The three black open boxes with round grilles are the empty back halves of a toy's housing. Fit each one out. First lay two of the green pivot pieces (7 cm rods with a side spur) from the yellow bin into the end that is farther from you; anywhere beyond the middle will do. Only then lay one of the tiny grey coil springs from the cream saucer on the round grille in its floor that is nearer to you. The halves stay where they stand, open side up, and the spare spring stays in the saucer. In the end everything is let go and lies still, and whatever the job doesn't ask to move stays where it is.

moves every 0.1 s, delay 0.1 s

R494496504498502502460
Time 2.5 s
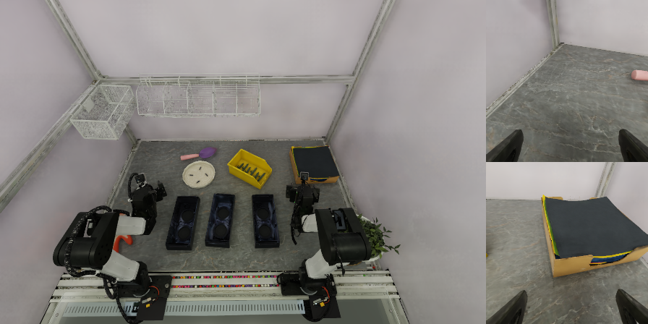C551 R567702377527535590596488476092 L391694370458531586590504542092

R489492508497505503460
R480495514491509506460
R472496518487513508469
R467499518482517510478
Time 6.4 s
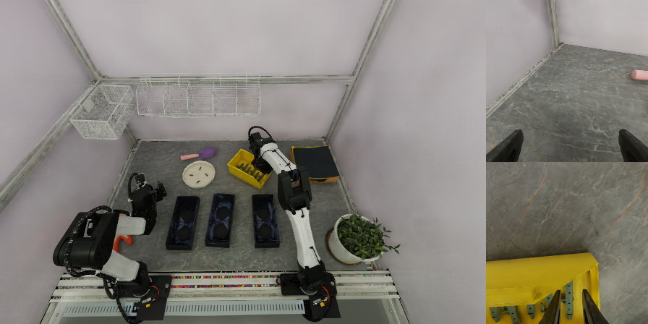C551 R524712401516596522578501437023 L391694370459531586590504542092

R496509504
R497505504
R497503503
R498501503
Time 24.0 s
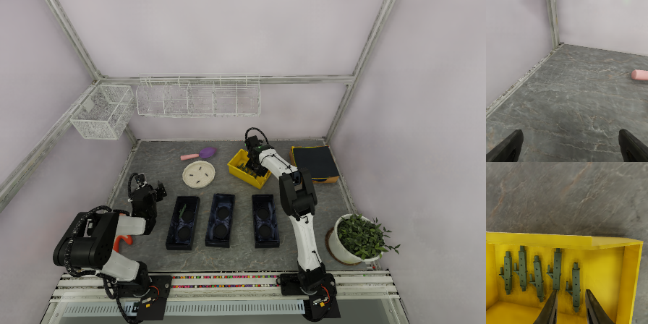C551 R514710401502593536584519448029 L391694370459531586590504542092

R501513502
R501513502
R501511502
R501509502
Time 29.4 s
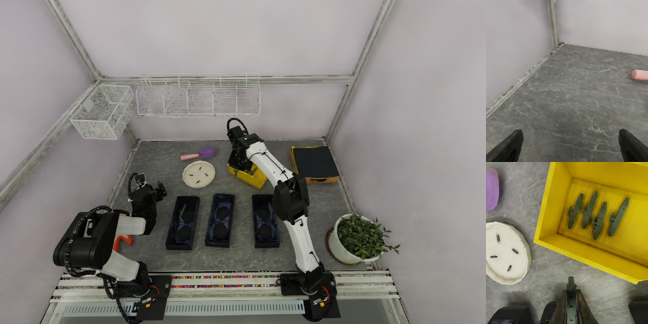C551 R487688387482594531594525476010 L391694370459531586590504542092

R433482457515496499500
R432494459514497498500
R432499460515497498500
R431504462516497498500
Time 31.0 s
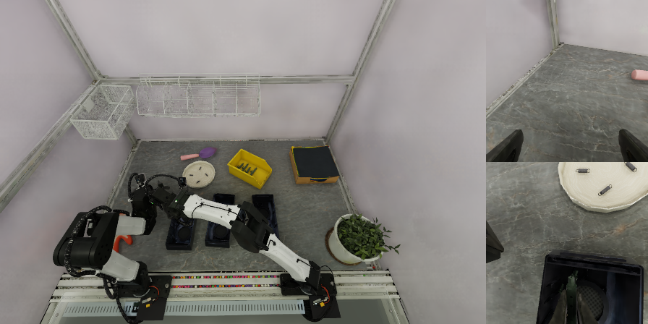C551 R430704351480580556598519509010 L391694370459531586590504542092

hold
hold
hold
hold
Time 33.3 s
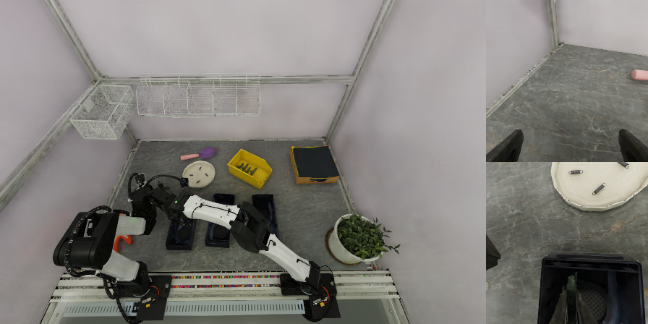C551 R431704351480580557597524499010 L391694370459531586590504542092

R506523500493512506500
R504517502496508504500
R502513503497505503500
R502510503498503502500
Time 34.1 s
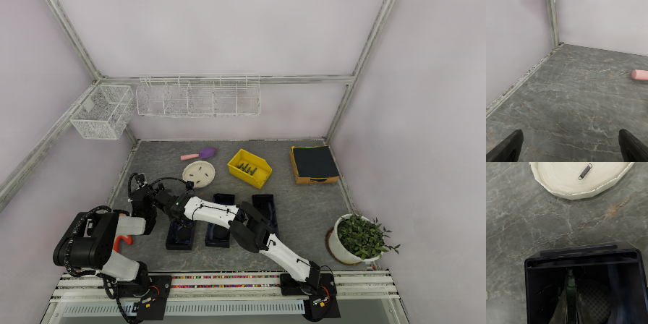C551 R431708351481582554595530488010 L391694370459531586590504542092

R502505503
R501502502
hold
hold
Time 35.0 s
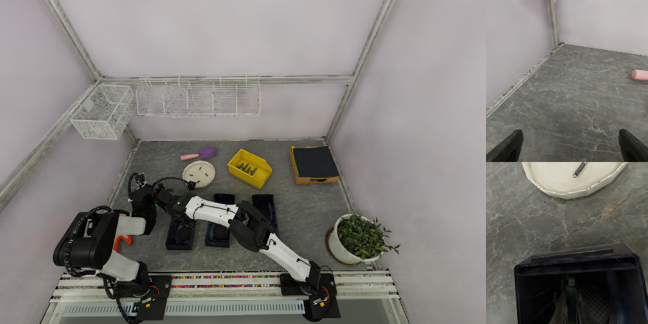C551 R432710352482582553594531485011 L391694370459531586590504542092

R500479500500500501509
R500464501
R508453505500502501509
R518448509500503499509
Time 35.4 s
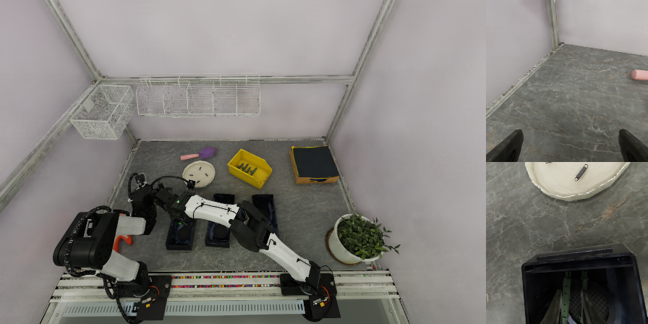C551 R432706352481582553594531485023 L391694370459531586590504542092

R540452519498506495505
R557448528497507494500
R569449537496509494500
R574452542496508495500
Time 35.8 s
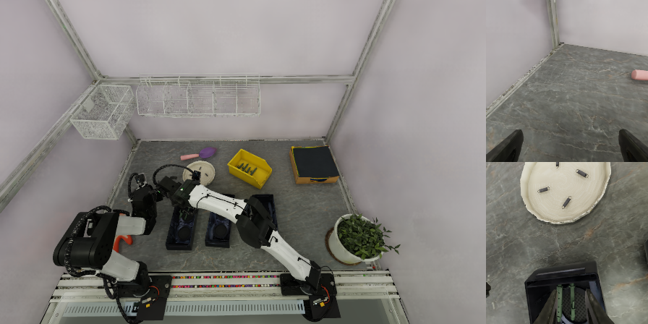C551 R442698359489585552594526478029 L391694370459531586590504542092

R572460544496507496500
R568468543496505496500
R566478542496505496500
R564482542496504497500
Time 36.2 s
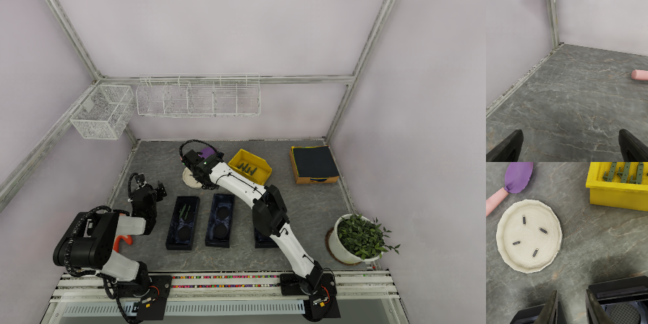C551 R465690377499587549591521465029 L391694370459531586590504542092

R563492542496504498500
R562501544496504499500
R561514540496504499500
R559525536496505499500
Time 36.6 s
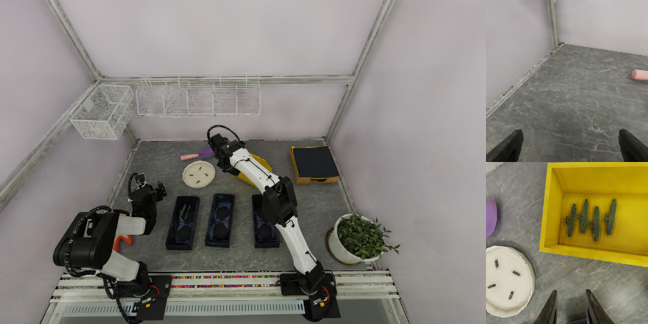C551 R487691393506589544587517454029 L391694370459531586590504542092

R548534528497504500500
R538533524500504502500
R521528517502502503500
R508521513504501504500
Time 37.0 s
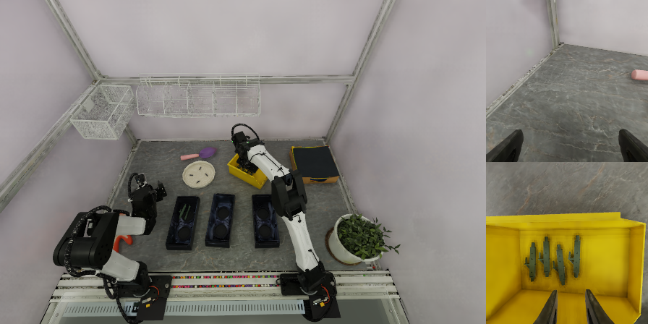C551 R507703401511592538582513444029 L391694370459531586590504542092

R497506510505499504500
R494496508505499503500
R495490507504499502500
R497491504503499502500
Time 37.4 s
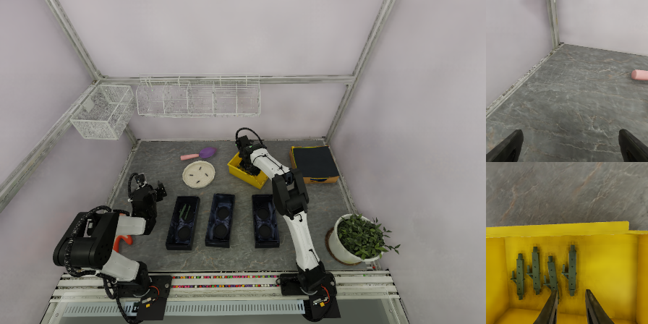C551 R508709403510591539581516444029 L391694370459531586590504542092

R498491503
R498491502
R498492501
R499492501
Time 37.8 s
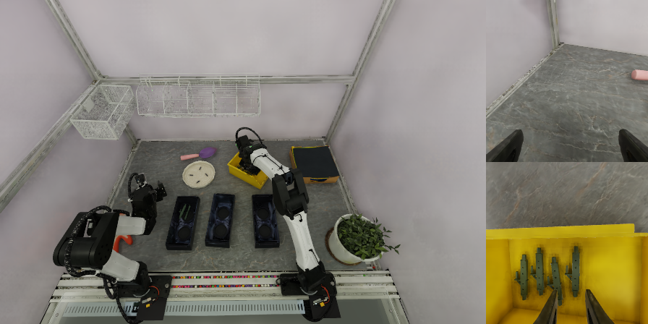C551 R508709404509591540581517444029 L391694370459531586590504542092

R499492501
R500492501
R499493501
R500493501
R500495501
R500498501
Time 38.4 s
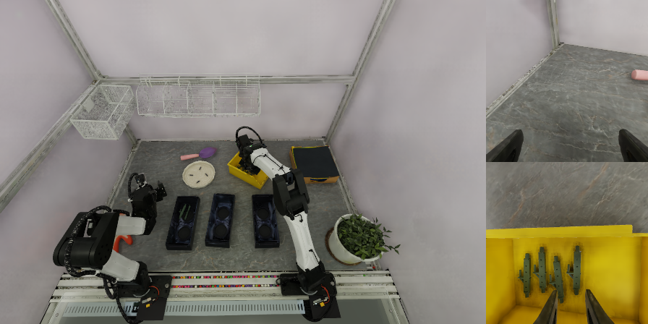C551 R508707404508591541581518445029 L391694370459531586590504542092

hold
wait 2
R504500508
R509500516
R510504518499499501500
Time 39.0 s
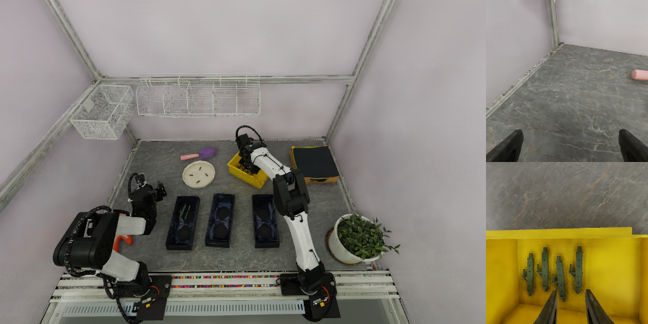C551 R507705406507590543581520446029 L391694370459531586590504542092

R514517515496500499500
R512538504492500497500
R506550496490499496500
R502550493491499497500
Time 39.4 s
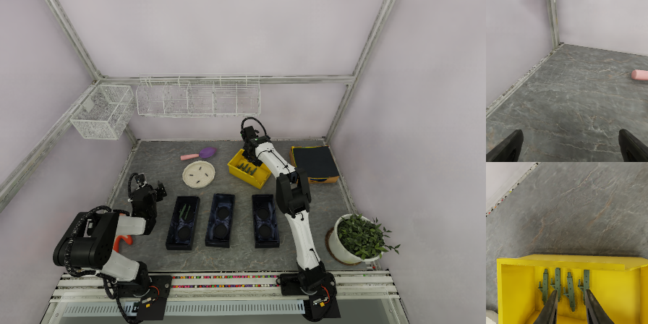C551 R511700412505588547580524446029 L391694370459531586590504542092

R501546493493499497500
R501544495494499498500
R500542497495499498500
R500537497495500498500
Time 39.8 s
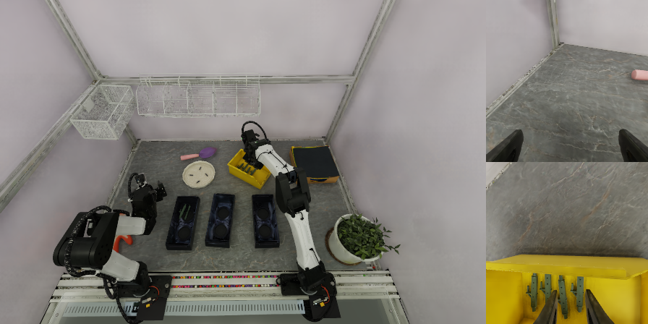C551 R512705411506589545581522445029 L391694370459531586590504542092

R500533497495500498500
R501533497495500498500
R501533496495500498500
R501533496495500498500
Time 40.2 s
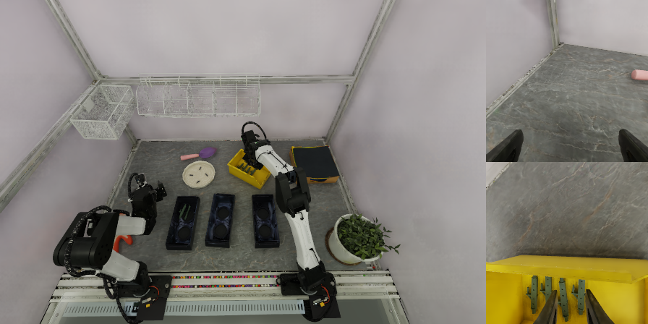C551 R511706412505589545581523446029 L391694370459531586590504542092

R501533495494500498500
R502535495495500498500
R501530496496500499500
R501520497
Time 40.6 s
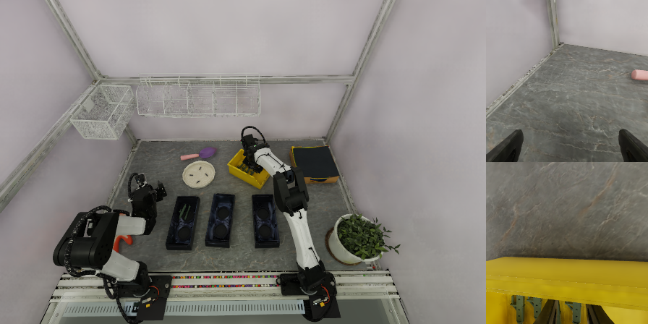C551 R512714410507591541581519445029 L391694370459531586590504542092

R499510500
R499507500
R501509496
R502511493499500499487
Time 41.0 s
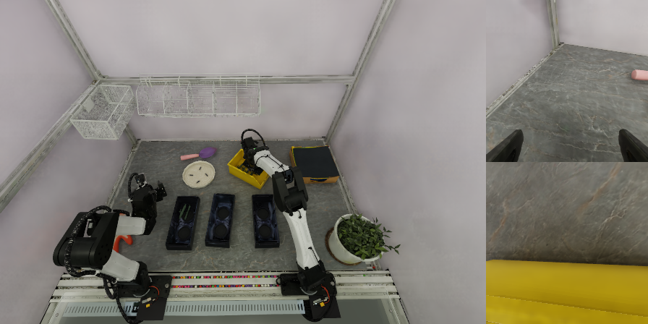C551 R511717411507590542581520445029 L391694370459531586590504542092

R502512491498500499487
R502512491497500499492
R501512490496500500500
R501513490496500500491
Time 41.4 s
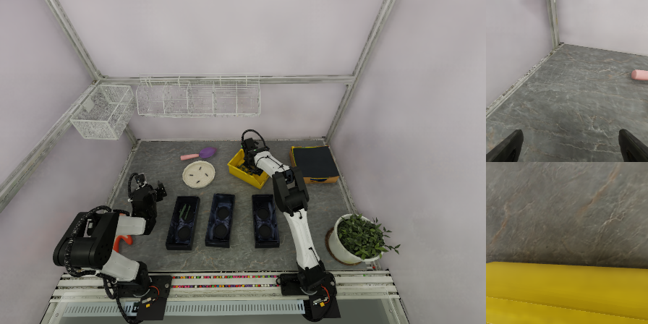C551 R512717411507589545581521445017 L391694370459531586590504542092

R501513489495500499491
R501513488495499500500
R501514488495499500500
R500505492495499500500
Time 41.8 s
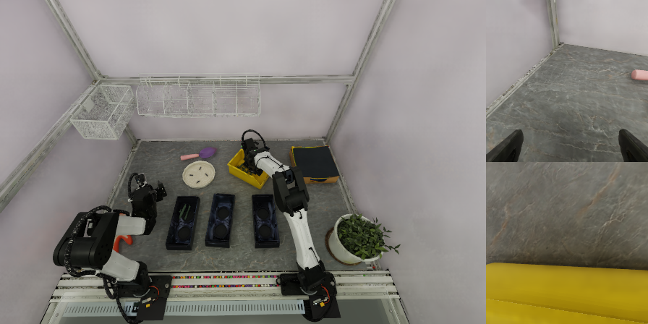C551 R512718411507589545581522445010 L391694370459531586590504542092

R499497496494499499500
R499497495494499499500
R500497496495500499500
R502498494497500499500
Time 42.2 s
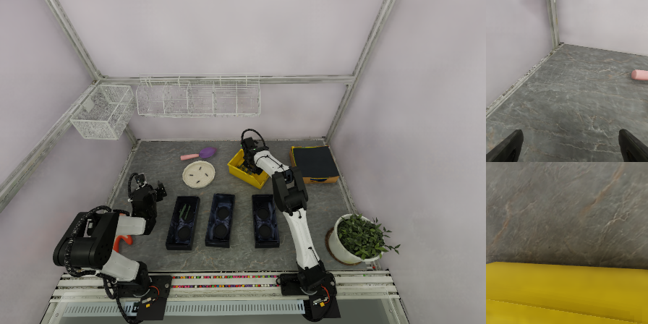C551 R511717411507590543581520445010 L391694370459531586590504542092

R501497496
R501497498
R501497498
R501497498
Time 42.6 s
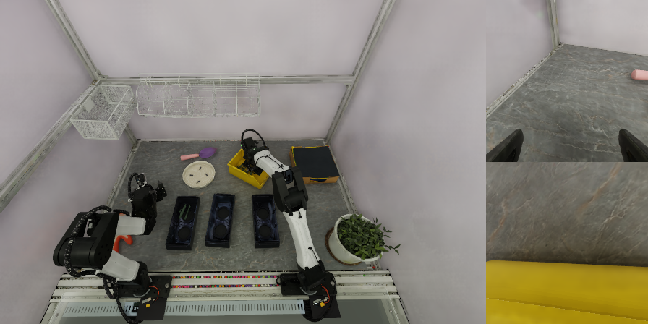C551 R512718411507591542581519445010 L391694370459531586590504542092

R500497498
R500497500
R500498500
R499498501
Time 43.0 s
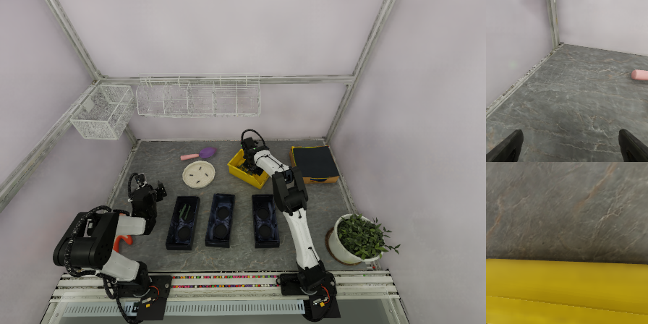C551 R512718410508591540581518445010 L391694370459531586590504542092

R499498502
R499497502
R499498502
R499498501
R499498501
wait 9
R499491502
R499483503502500501500
R499471502
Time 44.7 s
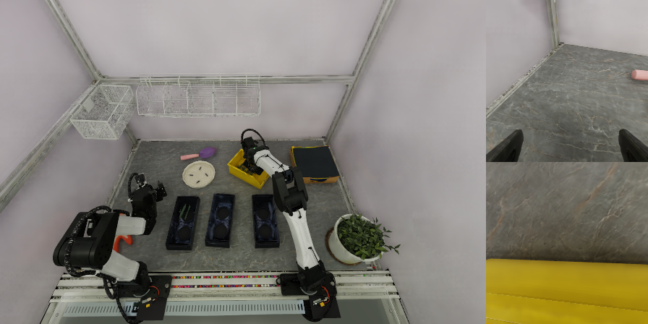C551 R512716411507591541581519445010 L391694370459531586590504542092

R501464498501499502500
R502461495499498503500
R502461492498497503500
R503458489496495504500
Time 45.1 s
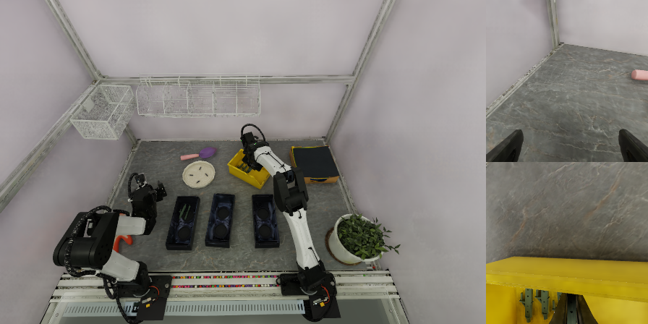C551 R510709412505590543581521446010 L391694370459531586590504542092

R503456487495493505500
R502458483494492506500
R504460481494492506500
R501465477494492505500
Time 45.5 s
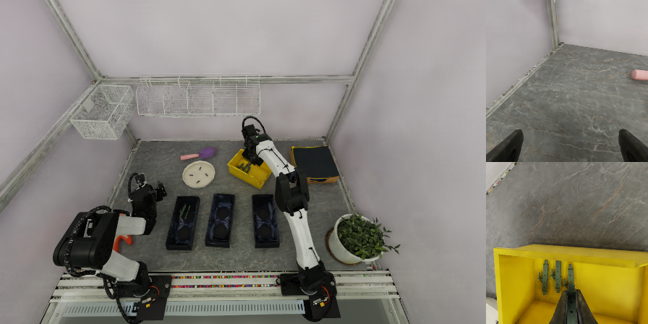C551 R509699410497592540583524449010 L391694370459531586590504542092

R497467474494492504500
R492473468494491503500
R490477463494491502500
R482477452496491502500
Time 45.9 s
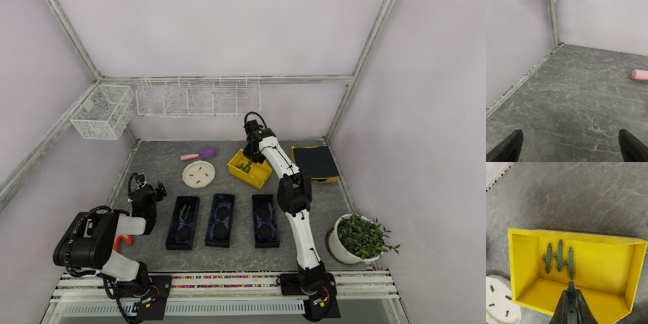C551 R508691405491593535584526453010 L391694370459531586590504542092

R472478442497490502500
R462483431500490501500
R457486429503491500500
R454496429505493499500
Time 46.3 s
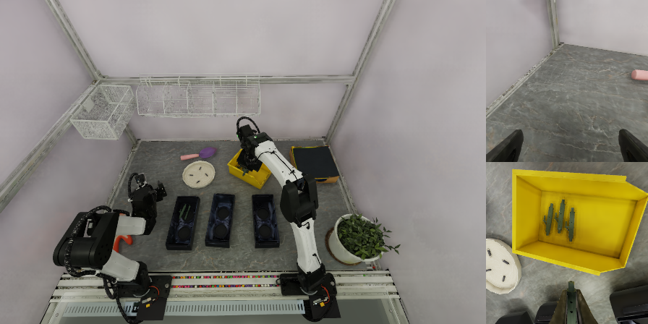C551 R499687385488595530589524461010 L391694370459531586590504542092

R454503433507494498500
R456517442507496497500
R457526450507497496500
R464542470507498495500
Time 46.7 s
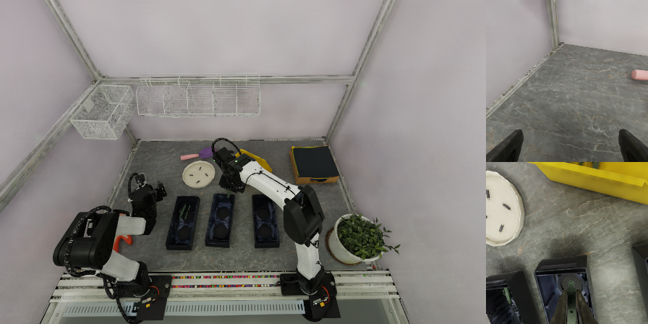C551 R482690360486594531594522474010 L391694370459531586590504542092

R470554486506498494500
R483559502505500494500
R492563510503500494500
R501550512502501496500
